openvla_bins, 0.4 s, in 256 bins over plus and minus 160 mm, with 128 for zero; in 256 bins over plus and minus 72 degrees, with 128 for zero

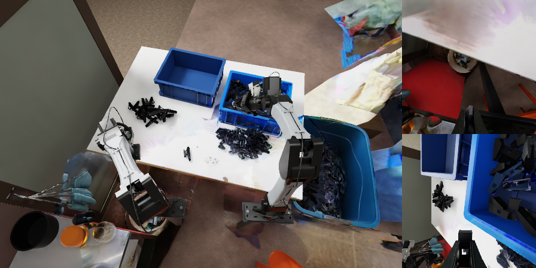R 159 -131 946, -67 -7 74, 65 43 63, 13. L -290 107 890, -3 40 92, 99 -10 8, 11. Camera 959, -1 -46 -89

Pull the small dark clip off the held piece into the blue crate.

151 118 154 128 139 121 0 105 147 122 126 128 127 0
